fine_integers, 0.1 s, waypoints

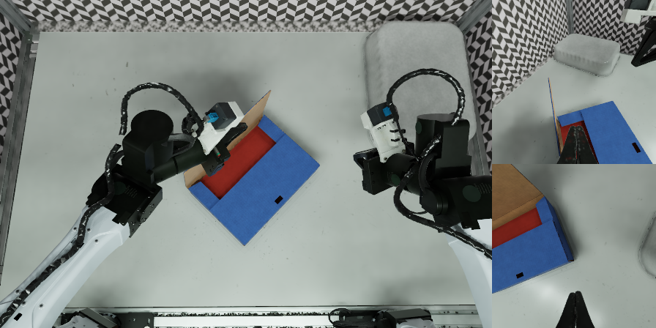R 335 -219 184, 44 36 -82, 39 -90 -19, 0. L 376 10 242, 49 -80 -35, -86 -50 -5, 0. Camera 155 7 851, 25 -1 -97, -1 -100 1
33524,-21899,18424,-27019,-4821,-7505,0,37635,984,24190,19029,-11345,13590,0

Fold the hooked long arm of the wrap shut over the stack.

33511,-21899,18401,-26988,-4867,-7521,0,37635,984,25190,19247,-11419,13105,0
